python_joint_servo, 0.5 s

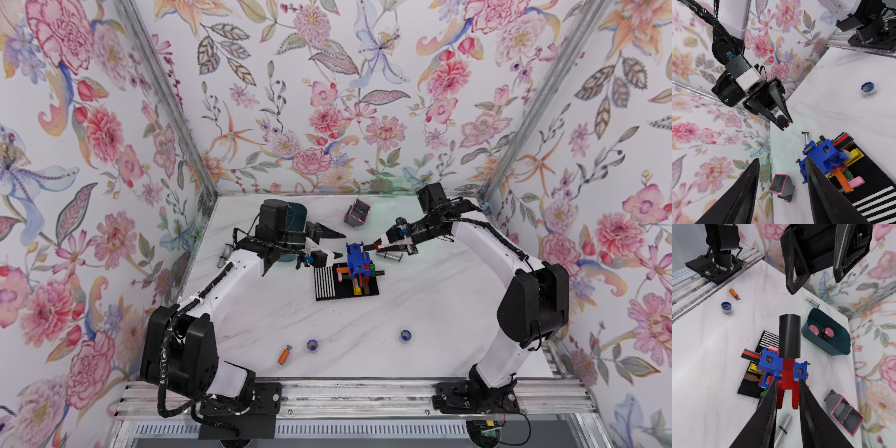R joints 17 102 89 -56 -55 -94, 330 -59 228, -4 84 -54, 87 30 40, 21. L joints -17 83 61 -12 63 86, 302 57 272, 11 -96 -25, -58 14 -80, 49. Camera -124 71 882, 63 -1 -77, 0 -100 1
right.servo_j([0.294, 1.786, 1.548, -0.970, -0.951, -1.635])
right.gripper.move(0.021)
left.servo_j([-0.292, 1.448, 1.072, -0.204, 1.107, 1.503])
left.gripper.move(0.049)

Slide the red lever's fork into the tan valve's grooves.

right.servo_j([0.298, 1.769, 1.546, -0.984, -0.997, -1.647])
right.gripper.move(0.000)
left.servo_j([-0.340, 1.499, 1.117, -0.154, 1.162, 1.577])
left.gripper.move(0.050)
